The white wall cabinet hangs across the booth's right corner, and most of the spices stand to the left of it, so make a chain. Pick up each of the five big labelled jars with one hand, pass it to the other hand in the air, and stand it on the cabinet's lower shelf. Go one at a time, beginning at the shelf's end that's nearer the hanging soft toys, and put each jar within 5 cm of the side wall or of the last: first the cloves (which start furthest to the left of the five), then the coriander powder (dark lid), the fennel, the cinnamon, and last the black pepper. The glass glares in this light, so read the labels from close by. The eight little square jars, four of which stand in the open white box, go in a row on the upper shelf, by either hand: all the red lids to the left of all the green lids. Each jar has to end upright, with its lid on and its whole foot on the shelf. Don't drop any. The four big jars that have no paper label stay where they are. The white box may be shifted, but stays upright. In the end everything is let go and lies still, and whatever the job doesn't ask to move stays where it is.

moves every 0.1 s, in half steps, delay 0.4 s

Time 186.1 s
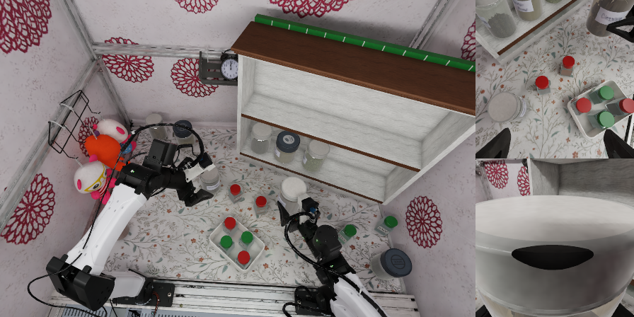C556 R551694343467508594594500533080 L476682348566570528541499409092

R582518495494534498490 L471536552510464497500
R584516501494534498490 L471542556508464498500
R584514505496532498490 L471546562508462498500
R580508505498528500490 L471548560508464498500
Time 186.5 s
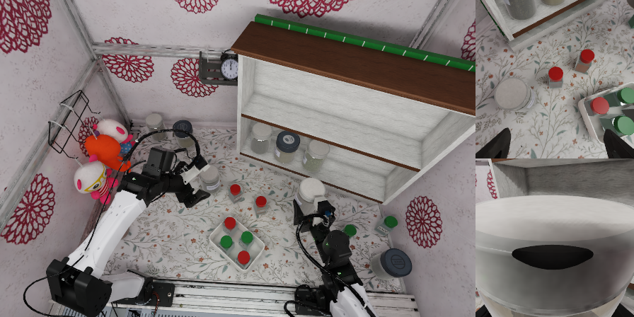C556 R563694342482506598598500518080 L472690352561570537553499415092

R575492514502524500490 L477550557506466498500
R565476524506520498490 L481548557506468498500
R560460529510516497490 L485546555506470498500
R552442529516514497490 L487540549506472500500
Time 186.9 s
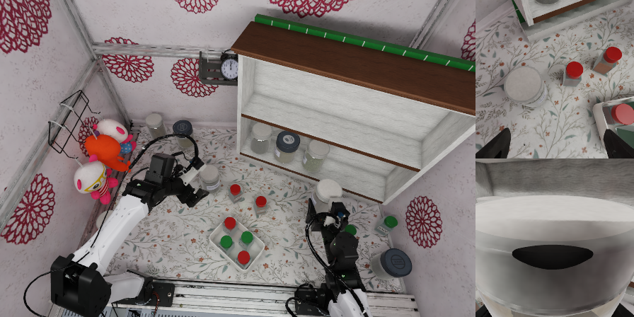C556 R578695342502508600600500498080 L469700357555570546565499424092

R531428520522508495490 L490522539508480500500
R519434523522504495490 L494514534508484498500
R515454523516502495490 L498510532506486498500
R519466525512504495490 L500516530504488498500
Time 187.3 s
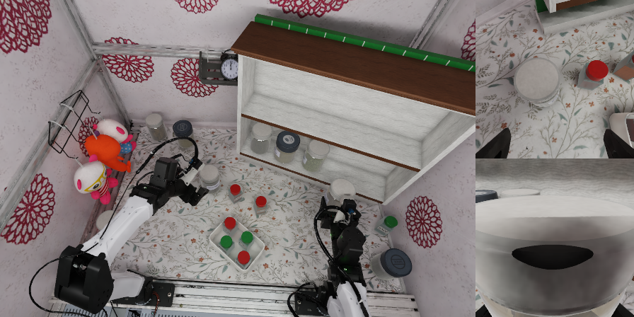C556 R589699345515514598599501485080 L467708363548570552574499433092

R519470523510504495490 L499518526504490500500
R515462521512502495490 L499514522504492500500
R515458519514502495490 L501512520504492500500
R513454519516502495490 L501514518502492500500
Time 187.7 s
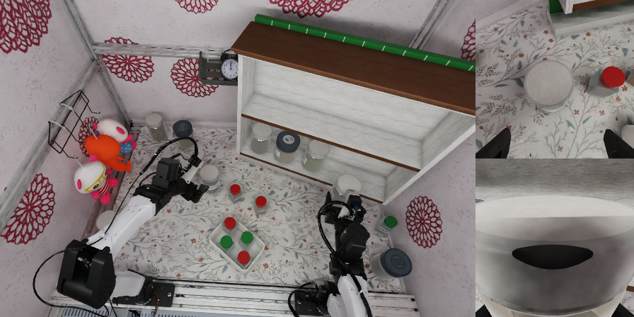C556 R592698348517512598598501482080 L466710367546569557578500437092

R513458519514502495490 L501516518502492500500
R513462519512502495490 L499516518502492500500
R511458515512502495490 L499512514502494500500
R509456512514502495490 L499510510
